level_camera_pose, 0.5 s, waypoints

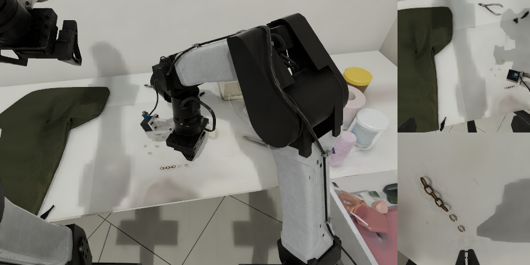R -25 523 409, 2 100 -5, 37 4 93, 5. L -260 255 412, 1 88 48, 100 0 -2, 94. Camera 560, 0 73 68, 100 1 0
R494631352502600495537504593005 L435564353501588548600500498094

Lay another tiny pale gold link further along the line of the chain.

R494634353500600500483500599003 L435564353501588548600500498095
